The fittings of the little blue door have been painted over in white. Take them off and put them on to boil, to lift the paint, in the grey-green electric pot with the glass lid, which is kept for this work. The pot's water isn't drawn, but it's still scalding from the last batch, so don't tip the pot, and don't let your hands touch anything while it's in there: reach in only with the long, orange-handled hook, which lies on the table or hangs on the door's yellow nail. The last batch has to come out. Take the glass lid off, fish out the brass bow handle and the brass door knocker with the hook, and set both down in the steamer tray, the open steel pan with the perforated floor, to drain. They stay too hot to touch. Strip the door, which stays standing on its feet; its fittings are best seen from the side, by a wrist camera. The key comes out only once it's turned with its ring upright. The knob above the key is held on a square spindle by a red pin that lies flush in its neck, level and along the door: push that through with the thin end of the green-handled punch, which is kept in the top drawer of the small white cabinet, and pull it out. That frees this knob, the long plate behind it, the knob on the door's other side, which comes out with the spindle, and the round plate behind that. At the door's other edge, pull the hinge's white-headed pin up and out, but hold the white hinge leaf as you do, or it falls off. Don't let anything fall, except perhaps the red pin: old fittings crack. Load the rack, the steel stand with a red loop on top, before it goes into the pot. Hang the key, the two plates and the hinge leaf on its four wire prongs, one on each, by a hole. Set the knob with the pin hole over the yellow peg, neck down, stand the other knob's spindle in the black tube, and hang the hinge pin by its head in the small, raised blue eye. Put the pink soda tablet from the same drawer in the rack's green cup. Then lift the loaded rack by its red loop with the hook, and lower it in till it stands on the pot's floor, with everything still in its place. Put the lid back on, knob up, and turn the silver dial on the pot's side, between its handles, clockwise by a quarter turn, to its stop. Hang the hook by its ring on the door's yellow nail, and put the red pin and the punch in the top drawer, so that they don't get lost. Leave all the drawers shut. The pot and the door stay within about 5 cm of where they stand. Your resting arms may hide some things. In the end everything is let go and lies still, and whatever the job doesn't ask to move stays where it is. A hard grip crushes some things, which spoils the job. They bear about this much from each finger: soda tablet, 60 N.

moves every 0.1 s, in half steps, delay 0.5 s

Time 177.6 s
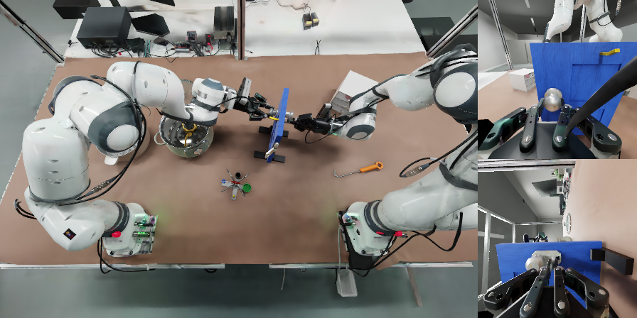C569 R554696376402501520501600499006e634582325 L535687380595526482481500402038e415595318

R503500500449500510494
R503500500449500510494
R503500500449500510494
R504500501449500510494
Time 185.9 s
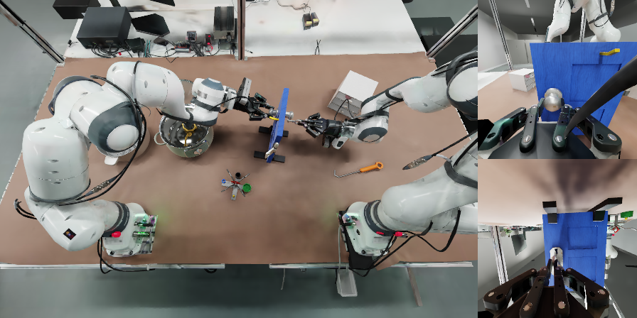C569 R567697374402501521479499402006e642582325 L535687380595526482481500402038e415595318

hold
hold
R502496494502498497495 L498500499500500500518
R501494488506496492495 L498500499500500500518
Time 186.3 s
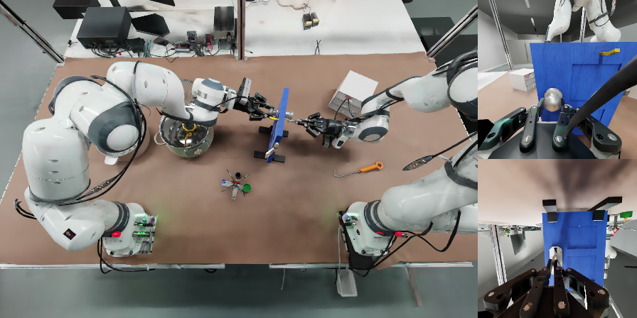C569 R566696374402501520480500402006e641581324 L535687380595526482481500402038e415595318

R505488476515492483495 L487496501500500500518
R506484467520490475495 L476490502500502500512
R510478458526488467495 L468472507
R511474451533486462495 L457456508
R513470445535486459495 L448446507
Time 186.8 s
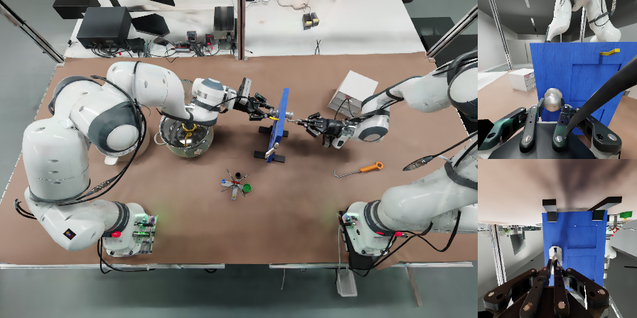C569 R566696374402501520480501402006e641581323 L535687380595527482481500402041e415595318

R514468443536486457495 L440442504499504494500
R517468443536486457495 L448444500499504494500
R517468443539486457495 L456448496501506496500
R517468446539486457495 L475456490501506496500
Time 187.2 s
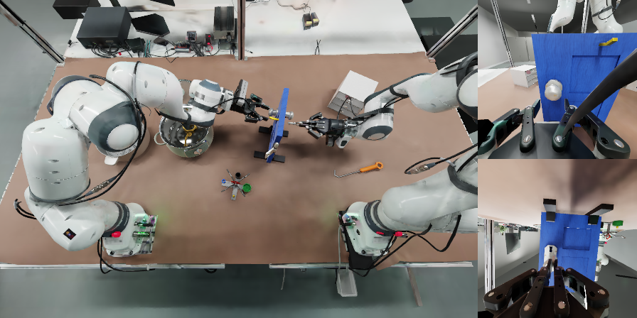C569 R567694369402509515486513402006e639575317 L530691381594529483483499401056e414594318

R515470445538486458495 L491462489501506496500
R514470446538484458495 L502466487499506494500
R513472448538484458495 L508468489499506494500
R509472450538484461495 L509466491499506494500
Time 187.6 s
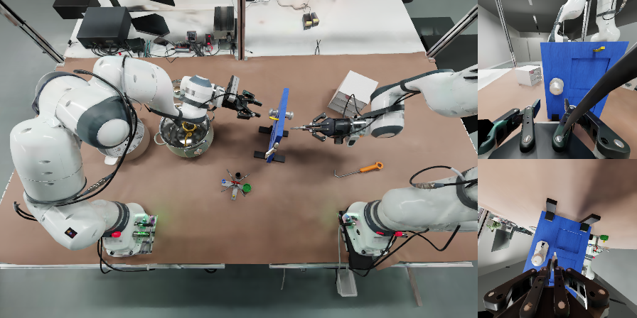C569 R569690362404526510498532405006e635566300 L521687384595529484484499401056e410591317

R508474451538482461495 L509466494499506494500
R505474452538482461495 L509466494501506496500
R503476455539480464495 L509466494501506496500
R499476457537480465495 L509466494501506496500
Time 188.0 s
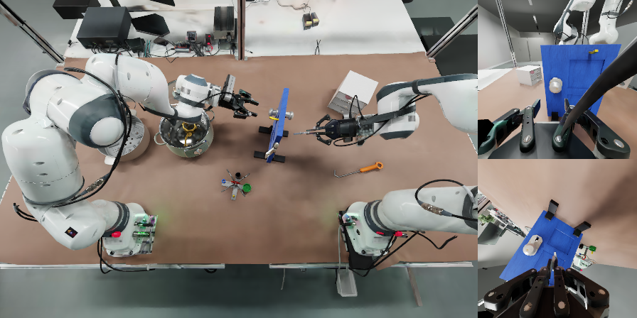C569 R571685353410542509513548413006e632560277 L518686384594529484484500401056e408589317

R495476459537480465495 L509466494501506496500
R491476461536478467495 L509466494501506496500
R487476461536478467495 L508470496500506497500
R483476463535476469495 L506478499
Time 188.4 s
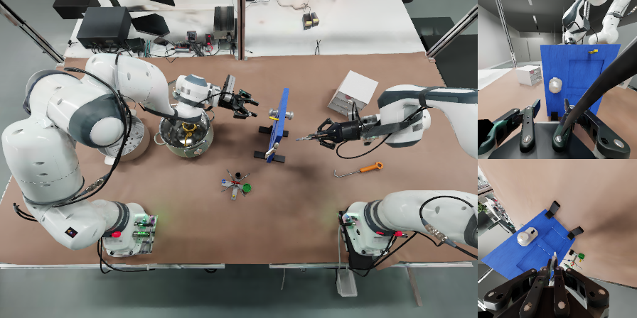C569 R571682346417555509531559426006e630561255 L518687383594529484484499401056e408589317

R480478463535476469495 L504490501
R478486462534474470495 L503496502
R479494460533474472495 L503498502
R478500459532472473495e497568416 L503498502
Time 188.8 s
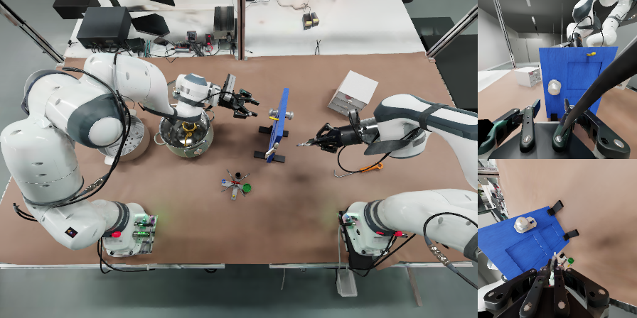C569 R569679338425566509550565443006e631566236 L519684383594528483482501402056e408588316

R477504461530472472495e502562430 L503498502
R472504460530468472495 L505500504
R462500460530464475495 L505500504
R449494461531460478495 L505500504
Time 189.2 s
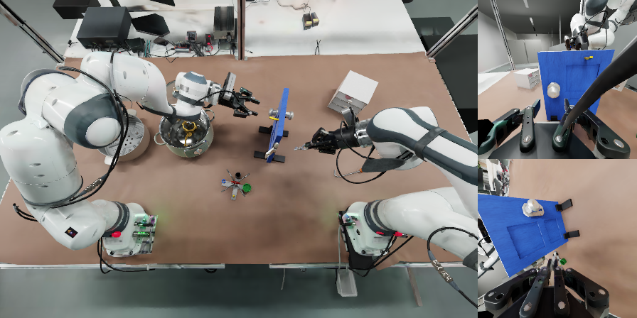C569 R563675332433573511566566465006e634574222 L519682382594528482481502402056e407587316

R439490465531458478495 L505500504
R429488468530456479495 L505502504
R423488469530454479495 L505502504
R419488469528454481495 L505502504
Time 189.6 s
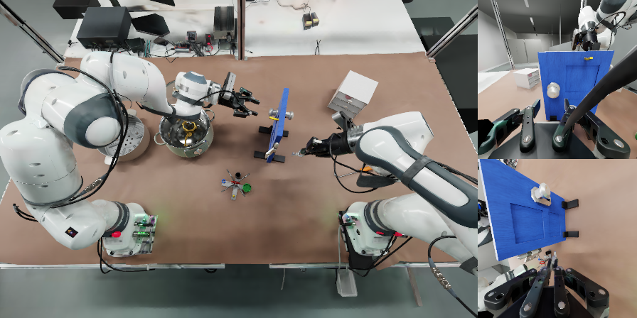C569 R559676325441580511579560486006e635582212 L519682382594528482481500402056e407587316

R416492469527454480495 L505502504
R413494467526452482495 L503502502
R410496464524452480495e466480520 L502504504
R408500463521452481495e461476523 L502504504
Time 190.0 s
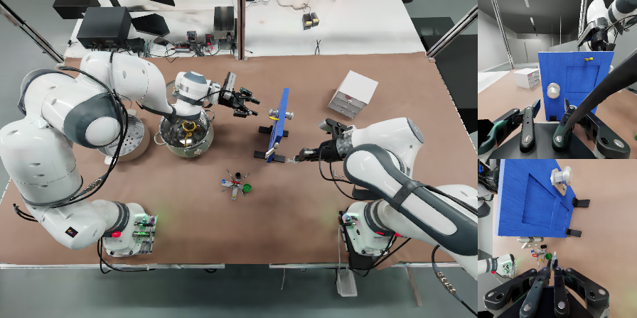C569 R553676319447584511585551512006e637585209 L519682382594528481481500402056e407587316

R405502464521452481495 L502506504
R405502468520452482495 L503506502
R405502471518450481495 L503506502
R404502472517450483495 L503506502
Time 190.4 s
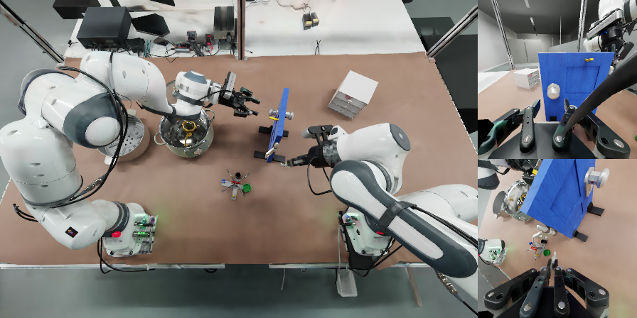C569 R544675314454588513584539538006e636587208 L519682382594527481481500402056e407587316

R400502474516450482495 L503506502
R399502476515450483495 L502506504
R398502478515450483495 L500506503
R398500481512448484495 L500504503
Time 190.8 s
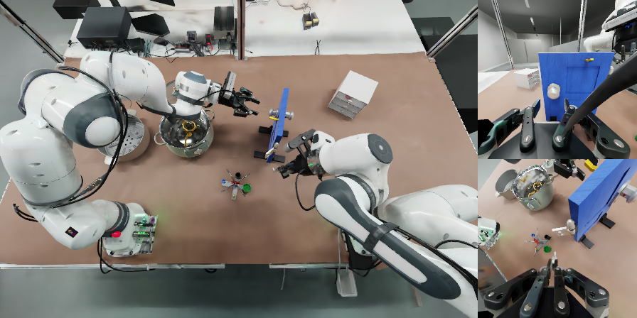C569 R535675308460590515575523562006e633588207 L519682382594527481481500402056e407587316

R397500482511448485495
R396498487509448487495
R397498489509448487495
R399496493507448487495
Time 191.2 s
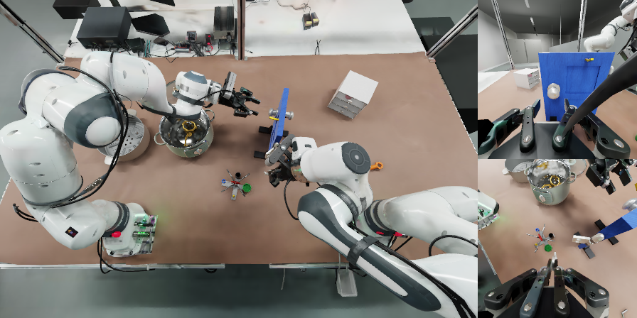C569 R527675305467593518560506580006e628586208 L519682382594527481481500402056e407587316

R399494493504448488495
R400492499503450490495
R400490502503450490495
R402490506501452491495
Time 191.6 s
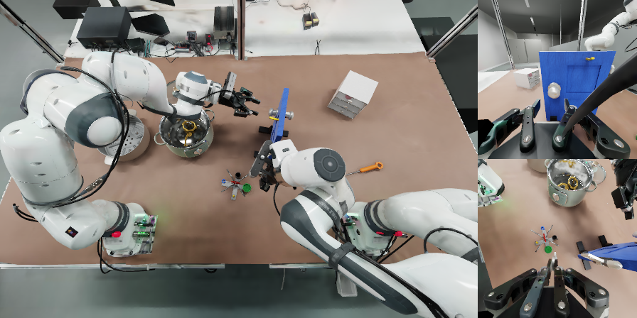C569 R518676304473594521539491592006e621585212 L519682383594527481481500402056e408588316

R403488508499452492495
R405486512497454493495
R409482513495456496495
R417480509494462498495
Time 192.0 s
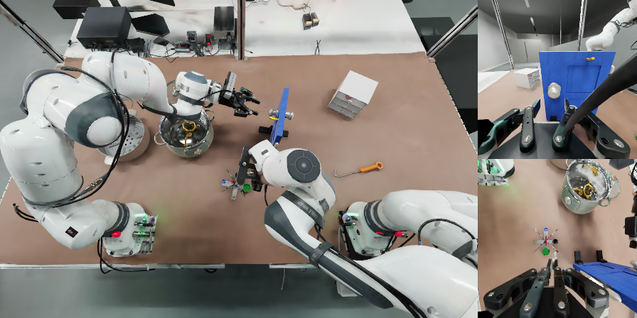C569 R510677305478595523515480597006e613583216 L519682383594527481481500402056e408588316

R423478504493468500495
R429476496492472501495
R434476492490476503495
R438474490490478503495
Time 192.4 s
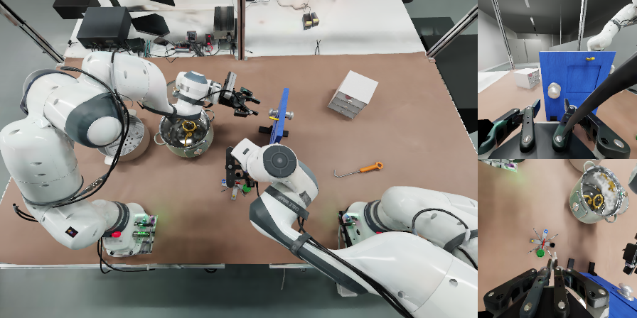C569 R502678310483595524492474596006e604582222 L519682383594527481481500402056e408588316

R441474489490480503495
R441474489490480503495
R443472491490480503495
R448472487489484505495
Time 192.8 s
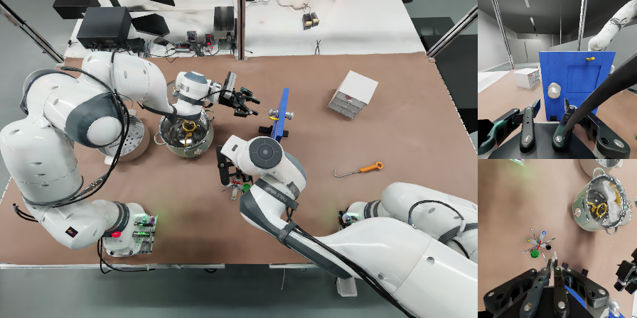C569 R497679314484596524478473594006e599581228 L519682383594527481481500402056e408588316

R451470482488488506495
R455470480487490508495
R458470477489492509495
R458470477489492509495
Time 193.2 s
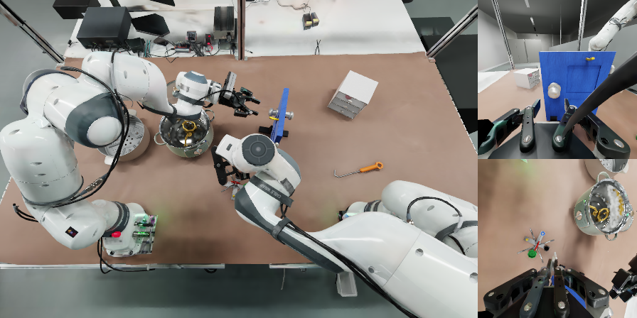C569 R495679316486596524470472591006e596581230 L519682383594527481481500402056e408588316

R458470477489492509495
R458470477489492509495
R458470477489492509495
R458470477489492509495
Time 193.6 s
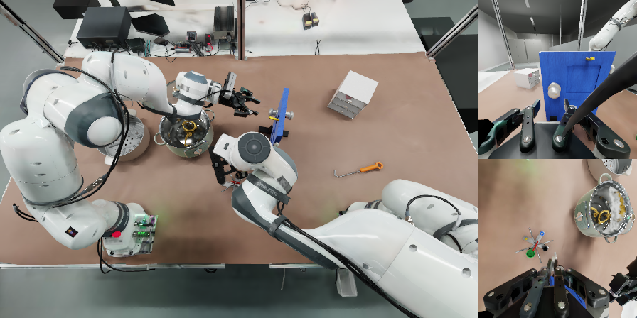C569 R494679317486596524467473591006e594582231 L519682383594527481481500402056e408588316

R459470478489492509495
R464474481489494509495
R475480487490496507495
R484488491492498504495
R487490491492498504495
R487492491493498503495
R487492491495498504495
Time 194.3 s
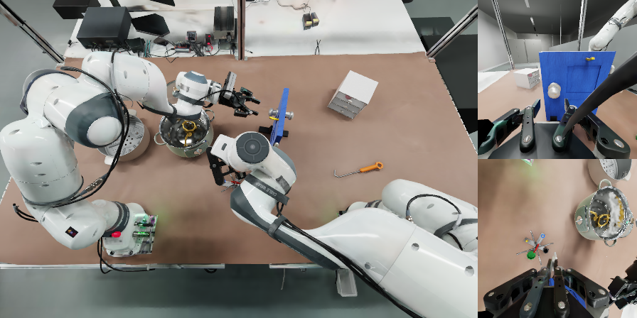C569 R491677315484596523466473590006e595581232 L519682383594527481481500402056e408588316

R489492492495498504495
R489490492495498504495
R487490493495500504495
R487490493495500504495
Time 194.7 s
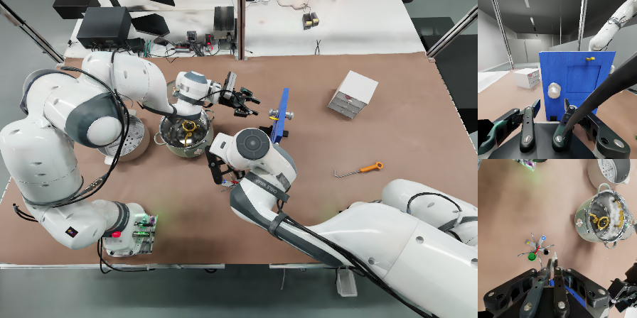C569 R490676315483596521466474590006e595580234 L519682383594527481481500402056e408588316

R487490493495500504495
R487490493495500504495
R487490493495500504495
R489492492495500504495
R493494493
R496498495
R498500496
R482502512502484494495
R466502527505470489495
R456504537508462486495
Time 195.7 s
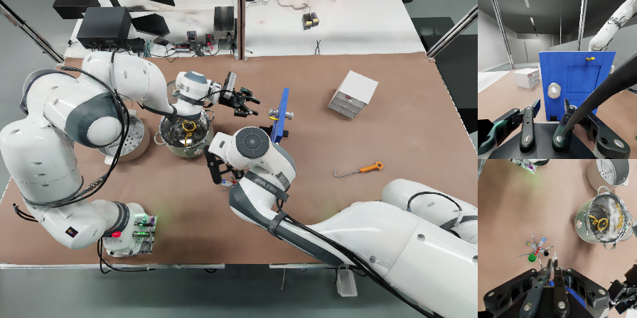C569 R489675314482596520465475590006e595579235 L519682383594527481481500402056e408588316

R454504543508462486495
R463526535505472489495
R472548524504480491495
R483576517505490494495
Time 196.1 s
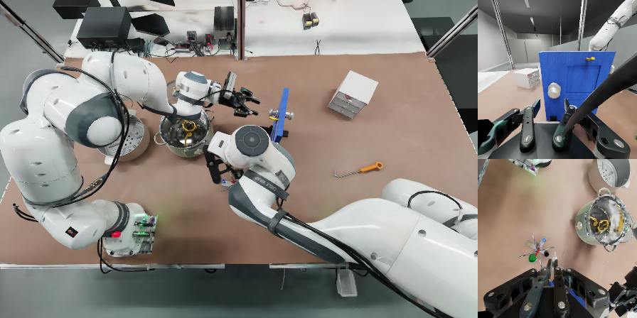C569 R488675315482597519462475589006e594579237 L519682383594527481481500402056e408588316

R487588515505494496495
R488574516507498497495
R488572521508500499495
R486566522507500500495
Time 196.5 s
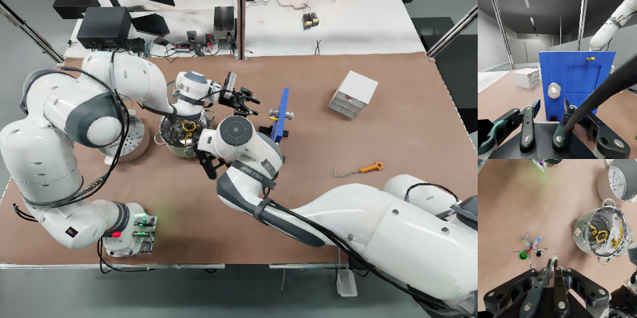C569 R481677320484597518446476581006e588581243 L519682383594527481481500402056e408588316

R485564521509500501495
R485560521509502501495
R488550521509502501495
R488544521509502501495
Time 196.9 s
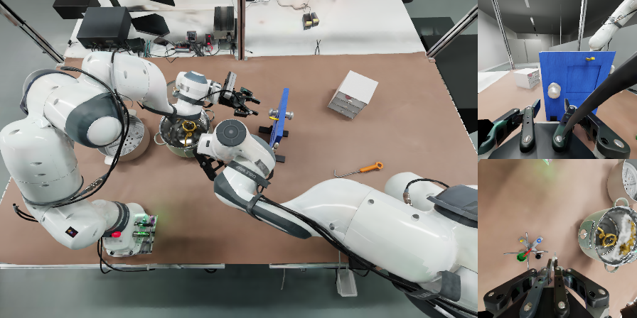C569 R481685320486598516442479579006e584583246 L519682383594527481481500402056e408588316

R488542521509500501495
R488540521509500501495
R489542519507500500495
R489542519507502500495
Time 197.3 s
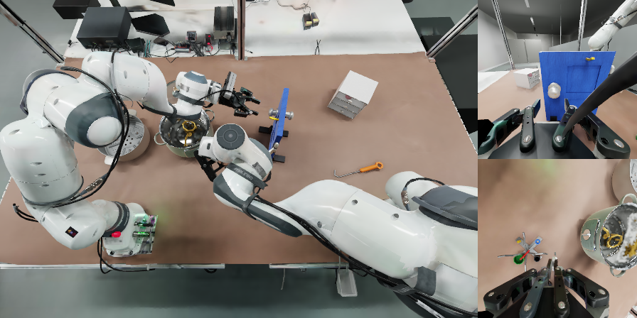C569 R480692321486598516442479579006e581585246 L519682383594527481481500402056e408588316

R489538519509502501495
R489532519509502501495
R490528517509500501495
R490524517509500501495
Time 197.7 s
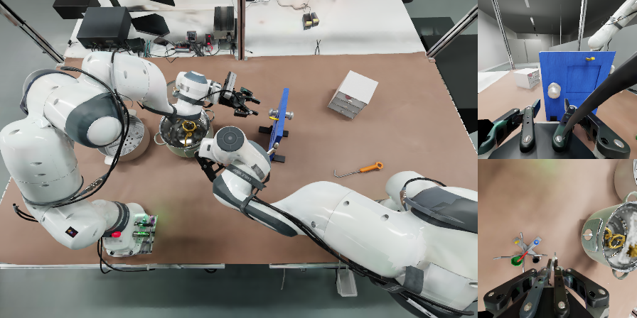C569 R480695322486598516442479579006e579587246 L519682383594527481481500402056e408588316

R490524517507500500495
R491524516506502502495
R493524517507502500495
R494524515507502500495
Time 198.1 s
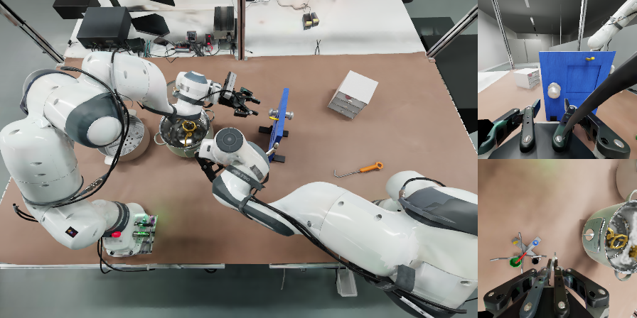C569 R479697322486598516442479579006e578588246 L519682383594527481481500402056e408588316

R494524515507502500495
R494524515507502500495
R494524515507502500495
R494524515507502500495
R494524515507500500495
R498520516508500499495
R501514513506500499495
R501506508
R503502507
